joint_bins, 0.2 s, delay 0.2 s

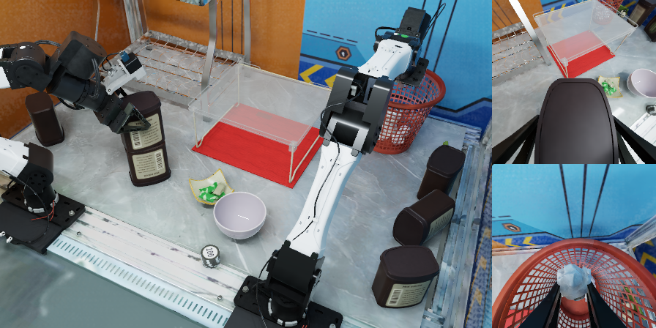R joints -4 134 127 -36 -3 1, 632 -342 181, 74 -1 -67, -5 -100 -3, 33. L joints -47 43 44 -45 -10 -10, 189 147 195, 61 -39 -69, -54 -84 0, 94. Camera -437 -434 807, 66 32 -68, 44 -90 0

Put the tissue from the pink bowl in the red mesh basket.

128 128 128 128 127 128 215 128 128 128 128 128 128 94
